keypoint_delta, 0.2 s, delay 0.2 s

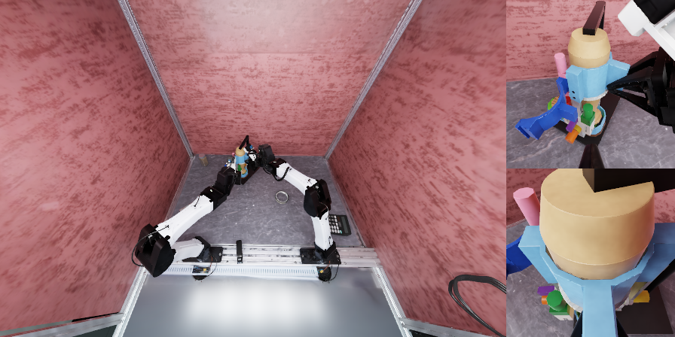R -31 649 607, -70 49 53, 60 0 80, 14. L -92 604 496, 15 35 92, 99 -2 -16, 0. Camera 873, 1 77 64, 100 -1 0

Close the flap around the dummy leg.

R501503499510502513493502491 L498503504496503499496502499
